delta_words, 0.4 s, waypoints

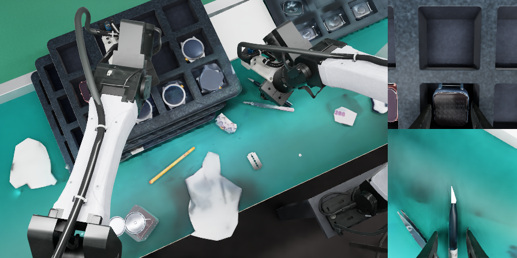R 186 837 335, -20 97 15, 60 0 80, 33. L -142 714 321, -21 86 47, 91 0 42, 46. Camera 851, 0 96 27, 100 0 0

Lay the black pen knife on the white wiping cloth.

R right 1 down 4 away 1 tipaway 0 close 16 L down 5 near 3 tipnear 1 open 11
